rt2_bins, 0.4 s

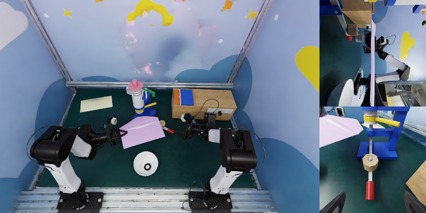R 360 -177 106, 40 85 -34, 91 -41 2, 88. L 289 116 146, 23 -97 -1, -1 -1 100, 2. Camera -131 -47 880, 63 -2 -77, -1 -100 2

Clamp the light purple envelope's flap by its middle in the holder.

0 130 139 111 128 130 129 16 128 128 128 128 128 128 255
